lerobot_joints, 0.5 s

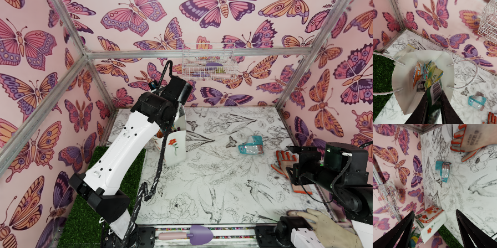R joints 0 41 61 -62 -3 87, 207 -297 282, 75 4 -67, -66 -5 -75, 78. L joints -36 101 119 -74 -32 -54, 381 145 347, 70 15 -70, 40 -89 21, 19. Camera -52 69 798, 64 0 -77, -1 -100 -1
{"right_j1.pos": 0.0, "right_j2.pos": 40.7, "right_j3.pos": 61.0, "right_j4.pos": -62.5, "right_j5.pos": -2.6, "right_j6.pos": 86.6, "right_grip.pos": 84, "left_j1.pos": -35.6, "left_j2.pos": 100.6, "left_j3.pos": 119.4, "left_j4.pos": -73.7, "left_j5.pos": -31.8, "left_j6.pos": -53.9, "left_grip.pos": 20}

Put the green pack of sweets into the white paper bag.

{"right_j1.pos": 0.9, "right_j2.pos": 40.2, "right_j3.pos": 60.8, "right_j4.pos": -65.3, "right_j5.pos": -2.7, "right_j6.pos": 87.5, "right_grip.pos": 84, "left_j1.pos": -34.9, "left_j2.pos": 100.8, "left_j3.pos": 110.0, "left_j4.pos": -62.4, "left_j5.pos": -31.9, "left_j6.pos": -51.9, "left_grip.pos": 14}
